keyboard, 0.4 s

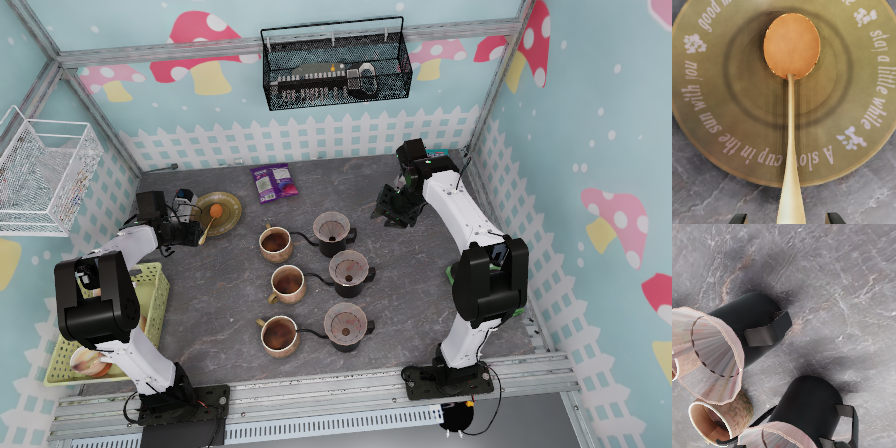R 99 753 508, -42 89 15, 85 45 -29, 39. L -416 862 547, 12 82 56, 98 -3 -18, 35. Camera 933, -2 84 55, 100 2 0

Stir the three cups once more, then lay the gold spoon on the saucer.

L> r3 s1
